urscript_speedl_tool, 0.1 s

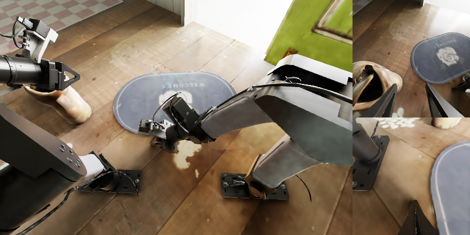R -98 533 219, -75 66 -1, 1 3 100, 0. L -323 308 339, 23 71 66, 95 -1 -32, 58. Camera 546, -2 85 52, 100 3 0

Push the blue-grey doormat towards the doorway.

speedl(in_tool([-0.015, 0.003, 0.013, -0.03, 0.02, 0.03]), a=5) # right
rq_move(255) # right
speedl(in_tool([0.000, 0.000, 0.000, 0.00, 0.00, 0.00]), a=5) # left
rq_move(93) # left
